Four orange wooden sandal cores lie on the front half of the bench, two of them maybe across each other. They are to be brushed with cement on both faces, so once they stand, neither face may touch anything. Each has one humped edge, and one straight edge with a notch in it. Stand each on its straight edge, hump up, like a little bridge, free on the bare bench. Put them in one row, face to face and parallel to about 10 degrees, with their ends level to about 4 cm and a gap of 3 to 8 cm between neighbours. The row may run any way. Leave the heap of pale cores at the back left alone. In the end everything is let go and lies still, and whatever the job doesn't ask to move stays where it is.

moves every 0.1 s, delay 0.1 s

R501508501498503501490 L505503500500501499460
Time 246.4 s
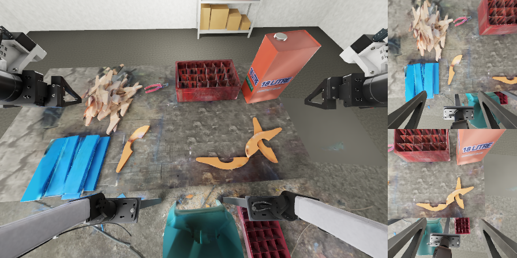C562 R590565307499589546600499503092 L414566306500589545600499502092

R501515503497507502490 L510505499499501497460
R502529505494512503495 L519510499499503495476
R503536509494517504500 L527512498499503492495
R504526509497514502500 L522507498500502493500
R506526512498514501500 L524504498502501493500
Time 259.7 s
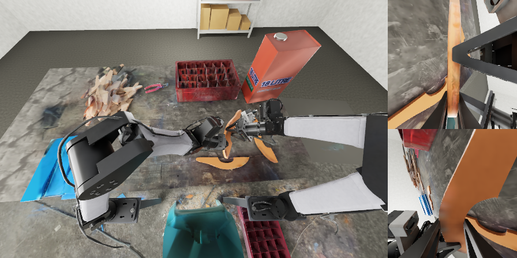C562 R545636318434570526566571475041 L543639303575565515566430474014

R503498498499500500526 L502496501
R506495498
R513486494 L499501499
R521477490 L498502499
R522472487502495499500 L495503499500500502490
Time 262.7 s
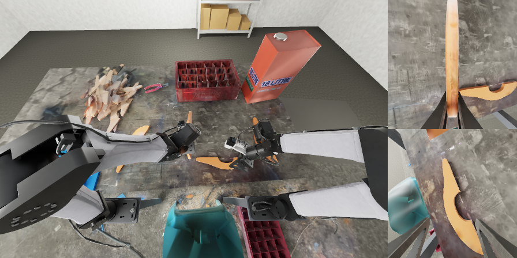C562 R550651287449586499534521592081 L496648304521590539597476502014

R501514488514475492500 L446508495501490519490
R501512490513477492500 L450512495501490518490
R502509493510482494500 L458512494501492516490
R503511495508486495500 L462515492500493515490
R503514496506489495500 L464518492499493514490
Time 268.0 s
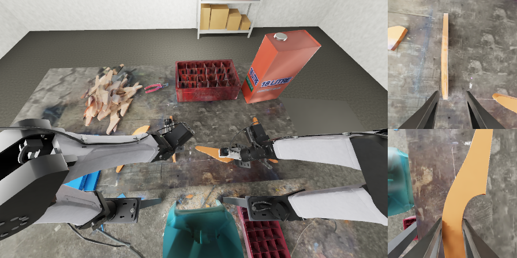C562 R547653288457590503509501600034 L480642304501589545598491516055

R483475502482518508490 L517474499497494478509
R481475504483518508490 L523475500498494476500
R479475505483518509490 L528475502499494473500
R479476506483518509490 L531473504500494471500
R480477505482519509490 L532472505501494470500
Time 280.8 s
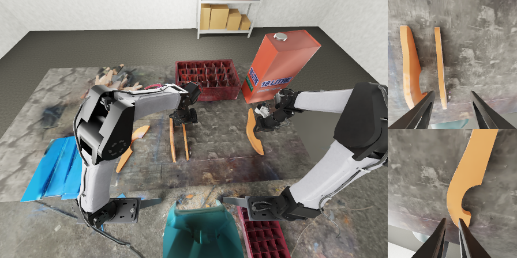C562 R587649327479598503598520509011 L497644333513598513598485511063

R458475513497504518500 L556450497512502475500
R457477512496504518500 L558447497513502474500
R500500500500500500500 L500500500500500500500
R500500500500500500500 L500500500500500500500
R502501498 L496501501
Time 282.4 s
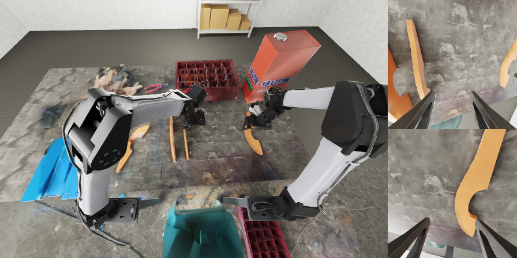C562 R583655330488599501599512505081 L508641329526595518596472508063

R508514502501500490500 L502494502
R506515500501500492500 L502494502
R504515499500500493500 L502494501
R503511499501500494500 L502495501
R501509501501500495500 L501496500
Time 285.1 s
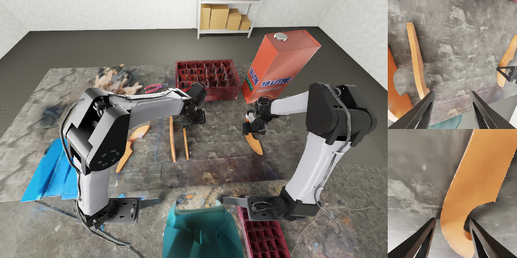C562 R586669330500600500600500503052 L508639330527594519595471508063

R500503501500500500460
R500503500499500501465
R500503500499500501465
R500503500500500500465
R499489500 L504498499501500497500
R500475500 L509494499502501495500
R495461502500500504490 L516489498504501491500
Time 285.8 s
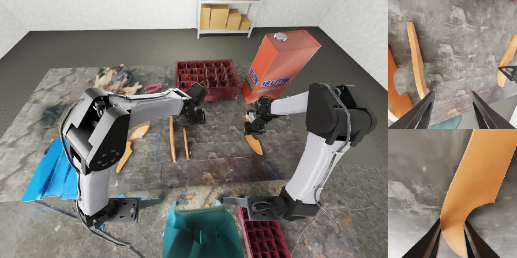C562 R586669330500600501600500503035 L508640329527594519595471508063

R490448504500501508490 L525482499506501487500
R489446507501501508490 L525482499506501487500
R480443513502502515490 L534477498507501484500
R471444512501503521490 L539473498507501482500
R463447512500504525490 L542471497507501481500
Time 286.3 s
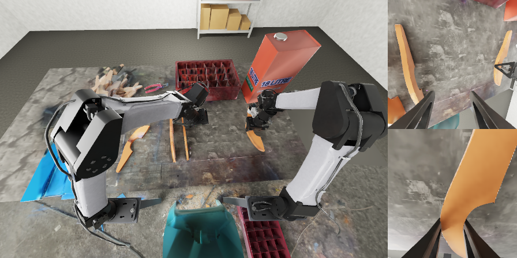C562 R583657333492600501600508502035 L514634328538589524592460503063

R457449513501504526490 L544469497507501481500
R462454510501504523490 L537473499506500484500
R457453512501504524490 L537472499506500483500
R451450515501503527490 L539470498506500482500
R449447518502503528490 L539470497507501480500
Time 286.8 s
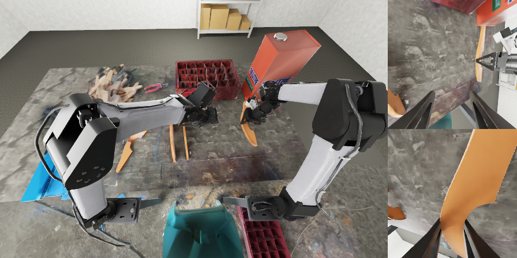C562 R571647339469595503595531498035 L527626327552580530584446497063

R449449517501503529490 L538469497507501480500
R458459509499503525490 L531473499506501482500
R461463506498503525490 L530479503505500484500
R464467505497503525490 L530485505505500485500
R468470505498502523490 L528489505504500487500
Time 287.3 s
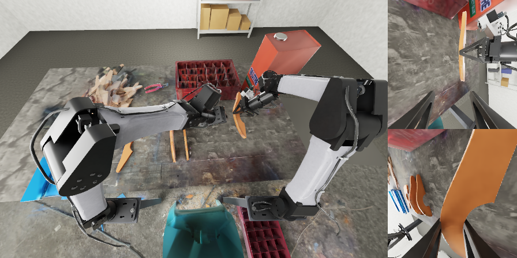C562 R559637345449586508586551496035 L535620326563570534576435493063

R472473505498502520490 L527498505503501490500
R476476503499501518490 L524507506501501493500
R480478504500500516490 L523513507500501495500
R482479505500500514490 L523515507499501496500
R485480505501500512490 L521512506499500496500
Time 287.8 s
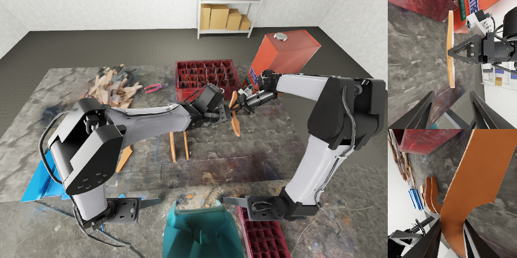C562 R552633347436577507576564492035 L540619327567565536571431491063

R487481505502500510490 L521509506500500495500
R489482504502499509490 L520509506500500495500
R490483504502499508490 L520511507500500496500
R491483504503499508490 L519512507500500496500
R491483504503499507490 L517510506500500496500
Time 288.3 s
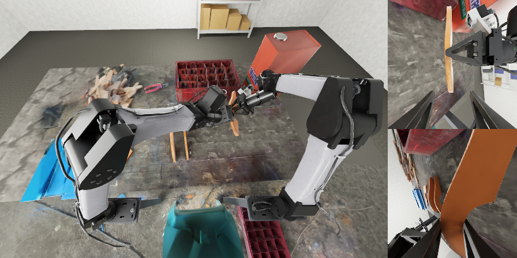C562 R551632347434575507574566491035 L543621328568564535571430491063

R492485504502499506490 L515508505500500497500
R494487504502499505490 L514506504500500496500
R496491502501499503490 L513506504500500497500
R499496498 L512508503500500497500
R500499496 L512508503500500497500
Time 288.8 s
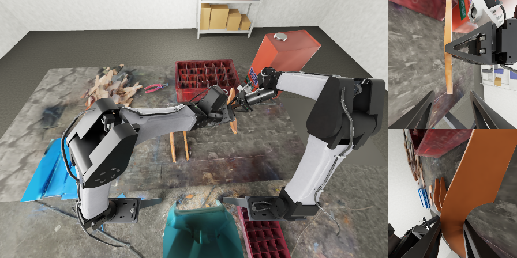C562 R549628349430570509570571493035 L544621329568564536570430491063

R501500496 L510507502
R501500497 L507503502
R501500498 L504498502
L503495502
L501497501
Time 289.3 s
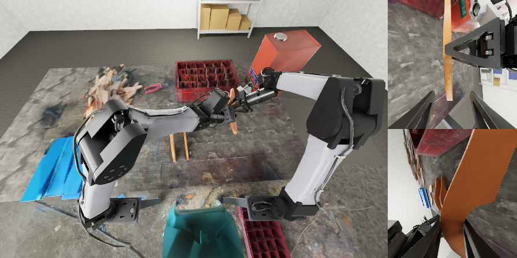C562 R549628348429570508570571492035 L547624329569562536569428491063

hold
hold
hold
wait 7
L509510504
L518518509
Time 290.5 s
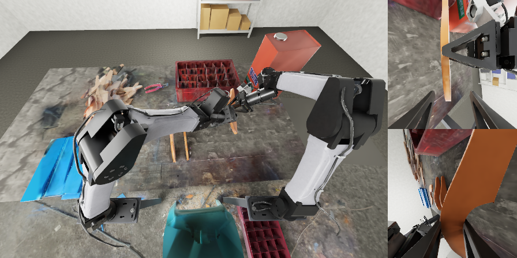C562 R549628348429571508570571492035 L547623329570562536568428491063

L521522510499500501492
L518524506499500501492
L510516501499500502460
L505507499500500501460
L502502499500500501462
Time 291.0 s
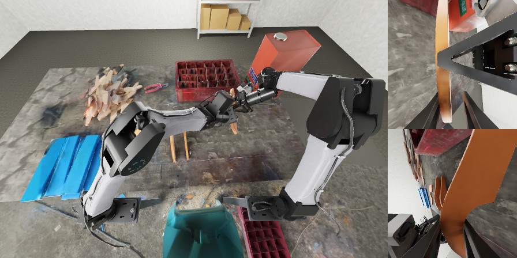C562 R549628348430571507570571492035 L553630333570562535569428491029

L505496499501500499481
L506494499502501498487
L506494499502501498487
L506494499501501498487
R499499501501500500535 L506494499
R500499501501500500535 L506494499
R502497500501500500529 L505494499
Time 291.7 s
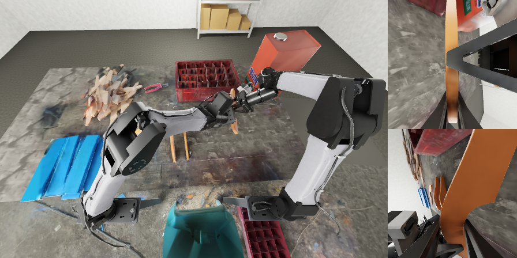C562 R549628348430571507571570492054 L553631333569563535569428492014

R505494500
R514485499 L495504503
R522476498 L494504504
R531471489 L490507500500498505490
R537470479 L485510496500496509490
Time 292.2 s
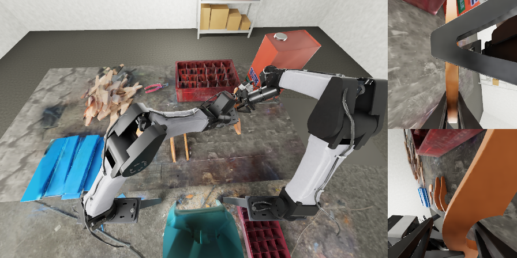C562 R552626349430571508571570494069 L556629332571561534568427490014

R529476477 L484511496499496509490
R526479471 L474516492499494515490
R526484464496499501500 L466519487499493519490
R525488462495499501500 L464518484499493521490
R523491464495500501500 L459513481500493521490
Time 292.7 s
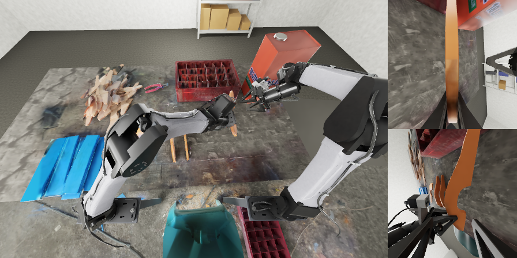C562 R565617342431571511571570494069 L550637329561571536577436496014

R517494468496499501500 L456505481502493521490
R512497469495498501500 L455501482503493520490
R507498475495499501500 L453502482503493521490
R504498480495499501500 L451505481502493522490
R501498483495499501500 L450507481502493522490
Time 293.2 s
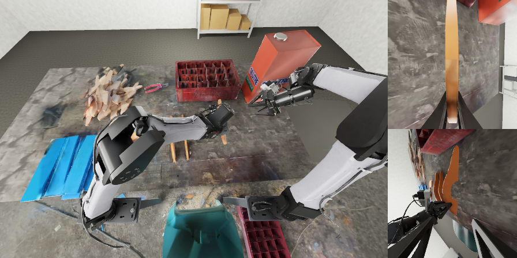C562 R570616337430571510571570495069 L538643322543582538588453501014

R501498485495500501500 L448508480502493522490
R502499486495500501500 L446509479502492523490
R501499486496500501500 L448506480502492522490
R501499488496500501500 L450509482502492523490
R501499492 L452510484502492523490
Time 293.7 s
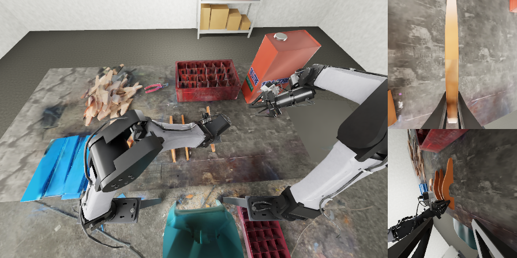C562 R570616335430571508571571494069 L526650316525588540596471506014

R501499496 L455511485501492522490
L459510487501493519490
L461513488500494518490
L461517488500494518490
L462519488499495518490
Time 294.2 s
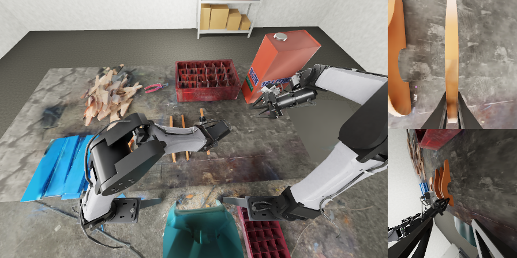C562 R570615333429571507570571493069 L520652313512590542598482510014

L463521487499495518490
L463522486498496518490
L465519487498496517490
L468517489499497516490
L469517491499498514490
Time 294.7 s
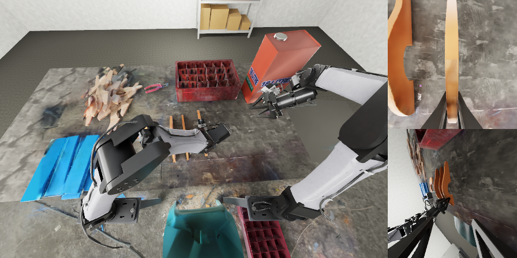C562 R570615333429571507570571493069 L518656312506590542598487513014

L471518491499498513490
L472515491499498513490
L472513492499498513490
L473511492500498512490
L474510493500498512490
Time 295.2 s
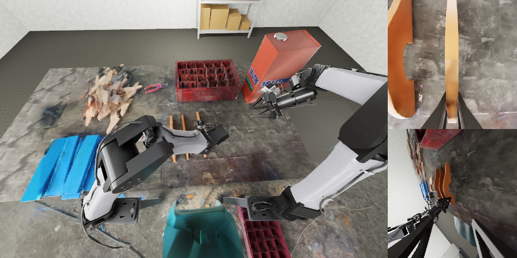C562 R570615333429571507570571493069 L517659311504591542598489514014

L474509493500498512490
L474509493500498512490
L476509492499498511490
L480507493499499509490
L487504495499499506490
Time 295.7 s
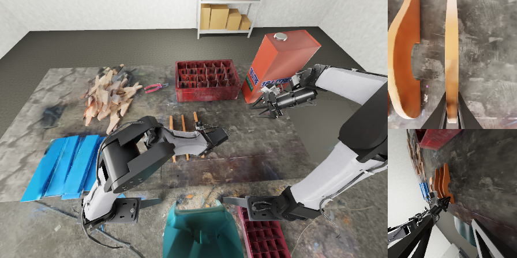C562 R570615333429571507570571493069 L513660311498590543599495515014

L493501498
hold
hold
hold
L502499500
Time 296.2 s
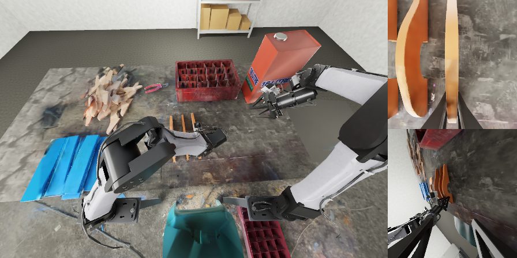C562 R570615333429571507570571493069 L510661310493590542599500516014

L502499500
L502499500
L502499500
L502499500
L502499500
L502499500
L502504500
L502510500
L502512501
L502513501
L503510501500501498535
L503510501500501498535
L502509501500501498525
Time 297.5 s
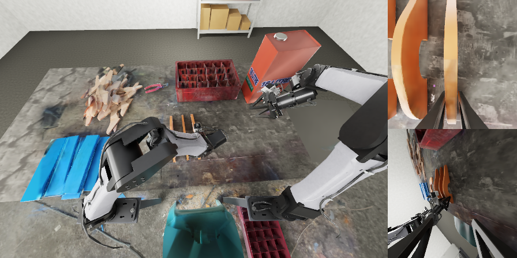C562 R570615333429571507570571493069 L510664309493591542599501516047

L502505501
L502504501
L501503500
L500489500
L500474500
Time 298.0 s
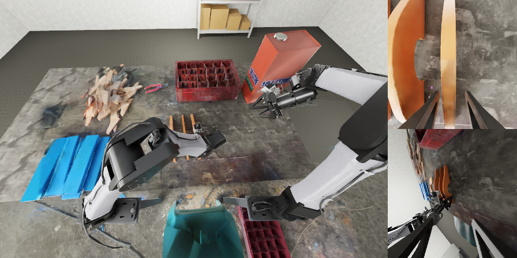C562 R570615333429571507570571493069 L510664310494590542599499516047

L500457500
L501439500
L497432502500502498500
L492434504500504497500
L479450504498507499534
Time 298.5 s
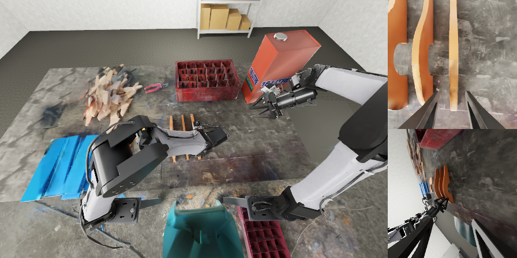C562 R570615333429571507570571493069 L509651309495590543599499514047

L462466503495509501534
L451480502494509502517
L453485502495510501500
L461484504497511498500
L468483507499511495500
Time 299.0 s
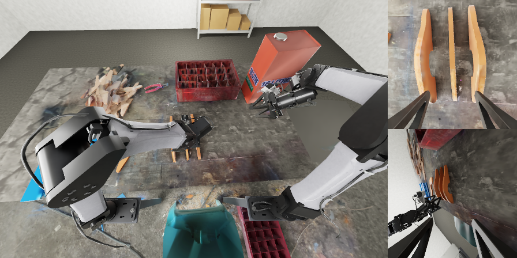C562 R570615333429571507570571493069 L489647309492593536600506507081

L470482509500511494500
L470482510500511494500
L470483510501512495500
L469483510501512495500
L469484509501512495500
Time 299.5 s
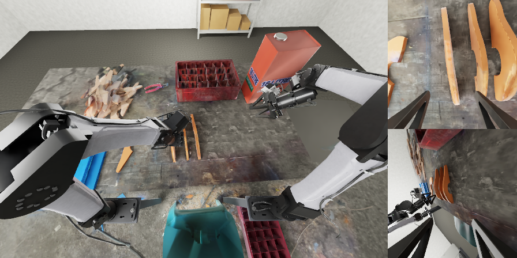C562 R570615333429571507570571493069 L473647311495595532600506500081

L469484510501512495500
L469485510501513495500
L469486509501513495500
L468486509501513495500
L468486509501513495500
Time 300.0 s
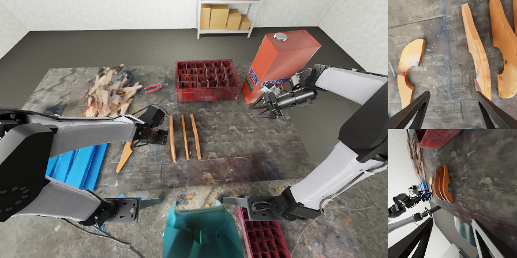C562 R570615333429571507570571493069 L455646312497596528600505492081

L468486510502513495500
L468486509502514496500
L467486508502514496500
L467486508502514496500
L466487507501514496500
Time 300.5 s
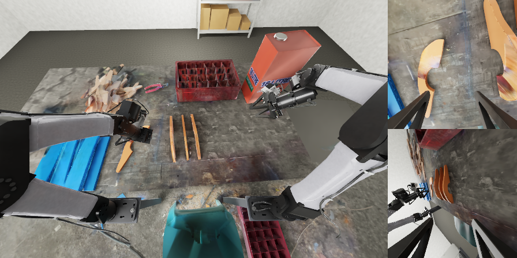C562 R570615333429571507570571493069 L437646315500597525599504484081

L466487506501514497500
L467487507500514497500
L467486508500515497500
L467487510499516497500
L473501507498516496500
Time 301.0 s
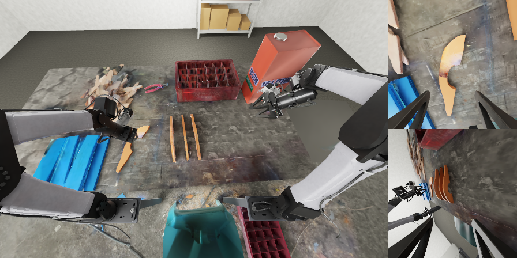C562 R570615333429571507570571493069 L419645316502597524597504474081

L480513504497515496500
L493524502498512496500
L501525506501509496500
L504516511505506496500
L504514511506504497500
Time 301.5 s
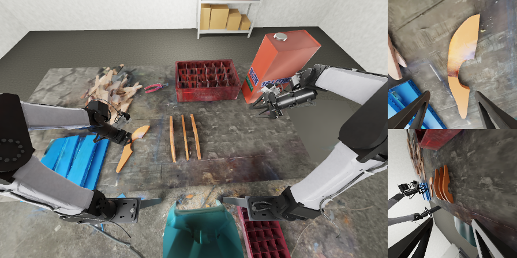C562 R570615333429571507570571493069 L412655315505599516593501463081

L504513509505502497500
L504513508504502496500
L504511507504501496500
L504507506504501496500
L504505506504501496500
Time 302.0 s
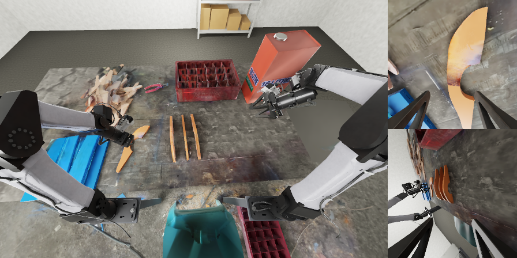C562 R570615333429571507570571493069 L411661316505598517592502462081

L504505506503501496500
L504505505503501496500
L505506504503501496500
L505505504503501496500
L504502504502501496500
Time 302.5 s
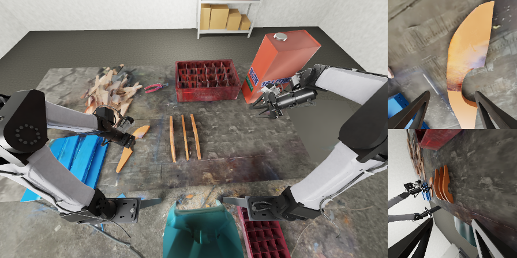C562 R570615333429571507570571493069 L411664316505598518592503462081

L504499504502501496500
L504497504502501496500
L504497504503501496500
L504497504502501496500
L505497504502501496500
L504497503502501497500
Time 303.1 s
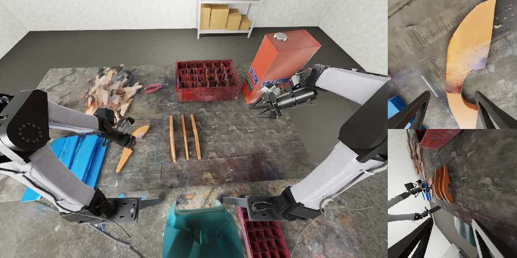C562 R570615333429571507570571493069 L412665317506598519592502462081

L502497503
L501498502
L500498502
L500498502
L499498501
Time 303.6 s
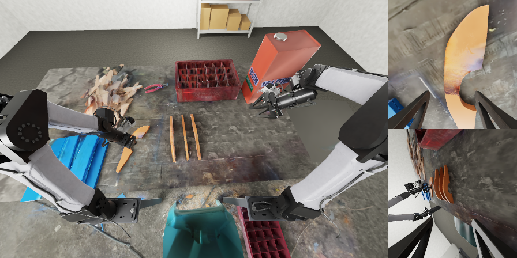C562 R570615333429571507570571493069 L413665317508598520592500461081

L499498501
L499498501
hold
L499498501
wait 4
L500502502
L500506502
L500509502500500500493
L500512500499500500493
L501514498498500500482
L501515496498500500485
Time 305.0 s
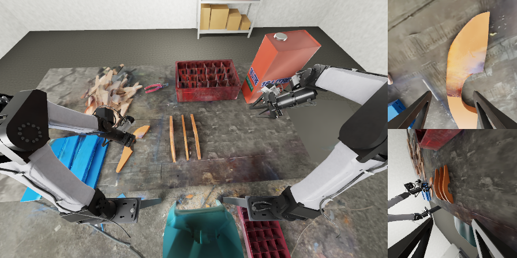C562 R570615333429571507570571493069 L412665319508597522592501461071

L501514496497500499460
L501512495497500499460
L502512494497500499460
L500512494497500500475
L500512494497500501490
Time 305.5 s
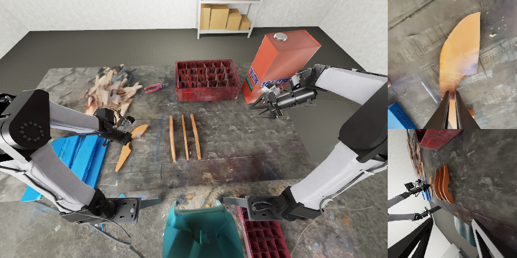C562 R570615333429571507570571493069 L413666319509597523592501461005

L499512494497500501500
L498511494497500501500
L499511494497500501500
R495500499501498500494 L499497494497500501500
R490500498502495501494 L499483494497500501500
R481500495503491501500 L502469494499504502500
R474500493504487502500 L505455495502507503500
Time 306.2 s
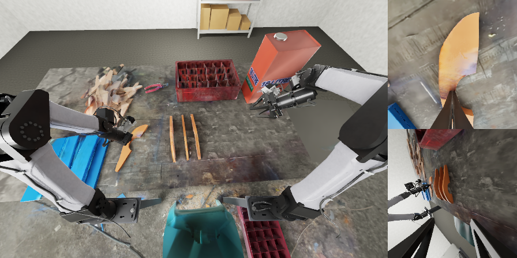C562 R570615333429571507570571493064 L413665319510597522592500460000

R462500490504483503500 L511452498507513505500
R455500488505482504500 L517459494508518506500
R452500487504482504500 L526473489507522506500
R451500486504483505500 L530481489507524507500
R452497489505484506500 L531482493509524507500
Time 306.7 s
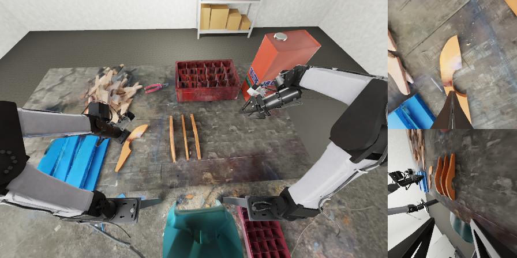C562 R555617329429570494569571512064 L419650317510595531581510443000

R452497489506484507500 L531480498512524507500
R451496490506484507500 L530477504516523507500
R450496490506484507500 L530476506517523507500
R450496490505484507500 L530476507517523507500
R451497491505484508500 L530475508518523507500
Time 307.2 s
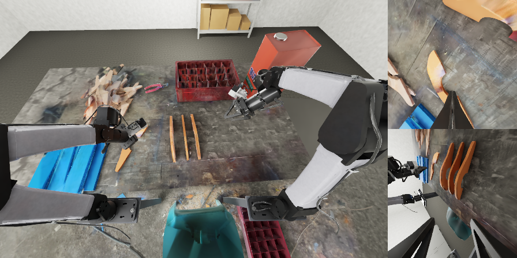C562 R537617323430569483563571530064 L432646314515591539559523423000

R451497493505485508500 L530476507518522507500
R450498495505485508500 L530476506518522507500
R449501495504484508500 L531475506518522506500
R449504494503484508500 L531475507518522506500
R449506493502484507500 L531474507518522506500
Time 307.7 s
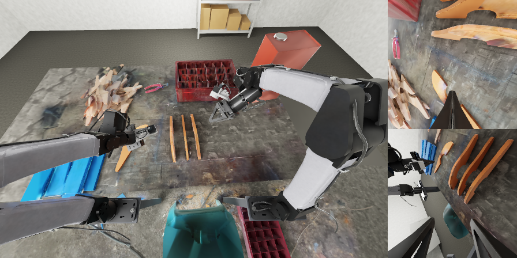C562 R522615320431568475554571546064 L443641313521586547536538415000

R450505492502484507500 L532475506518523506500
R449504491502484507500 L532475505518523506500
R450505489501484506500 L532475504518522505500
R456505488499484506500 L532474505519522505500
R461506487498483505500 L533473504519522505500
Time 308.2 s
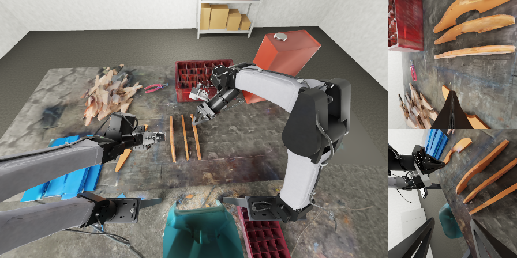C562 R503615317434568467540568562064 L455635313531579552507553416000

R468511483496485504500 L530474504519523505500
R472515480495488502500 L526476504518521504500
R480515479493491501500 L518480505515516502500
R483515481493494501500 L516482504512513501500
R485516485494497502500 L515483503510511499500
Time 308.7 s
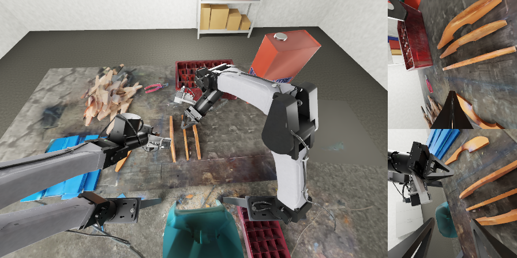C562 R493617314438568460528567569064 L463631313538574556483565426000

R486517486494498502500 L515483502509510498500
R486518486494498502500 L515484502508509498500
R486515489495499502500 L514485501508508498500
R486514490495500502500 L513485501507506497500
R486514490494500502500 L511486501506505497500
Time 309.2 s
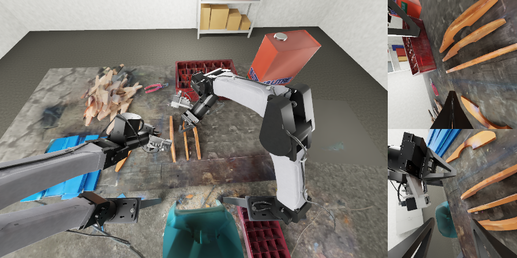C562 R490620311439568458527567569064 L465630313541572556475568431000

R486513490495500502500 L510486501505504496500
R486512491495499502500 L509486501505503496500
R488512491495499502500 L509487501504503496500
R490510493495499502500 L508488502504502497500
R492510494495500502500 L505493501502502498500
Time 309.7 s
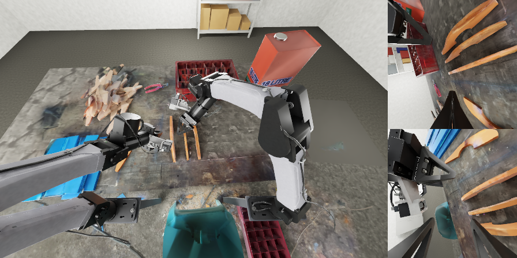C562 R488622310439568458527567569064 L466628313544570557474570434000

R492510493494500502500 L503496501
R493509493494500502500 L501498501
R493508493494499502500 L500498501
R494509493495499501500 L500498502
R496509495496499500500 L500498502
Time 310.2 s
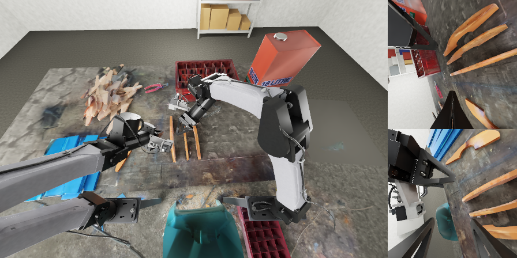C562 R487622309438566457526569568064 L467627313546569557474571435000

R497505498
hold
R499498501
R500497502
R500498502
